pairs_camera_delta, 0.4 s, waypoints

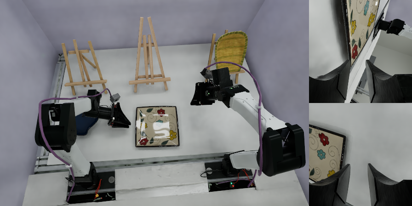R 197 -8 882, -43 -2 90, 90 -3 43, 30. L -131 101 887, 91 19 37, 41 -47 -78, 28. Camera 884, -1 -47 -88

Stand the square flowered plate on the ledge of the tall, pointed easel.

R: position x=-46 y=+77 z=+5 rotation rx=-22.3 ry=-28.2 rz=+4.2 grip=+1 | L: position x=+4 y=-5 z=-5 rotation rx=+1.7 ry=+2.9 rz=-1.0 grip=-1
